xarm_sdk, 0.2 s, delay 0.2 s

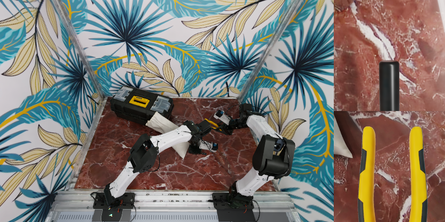R 374 -279 120, 31 56 -77, 86 -50 -2, 41. L 232 -146 80, -8 -33 -94, -97 25 0, 12. Camera -104 48 868, 63 -1 -78, 0 -100 2
right.set_servo_cartesian([374.1, -279.2, 120.5, -178.8, -39.4, 59.0])
right.set_gripper_position(379)
left.set_servo_cartesian([232.1, -145.8, 80.3, 180.0, -20.2, -104.2])
left.set_gripper_position(113)

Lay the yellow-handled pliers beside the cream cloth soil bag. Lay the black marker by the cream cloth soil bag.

right.set_servo_cartesian([374.2, -279.2, 118.6, -178.4, -39.3, 58.7])
right.set_gripper_position(0)
left.set_servo_cartesian([229.5, -160.9, 24.7, 180.2, -19.7, -104.8])
left.set_gripper_position(0)
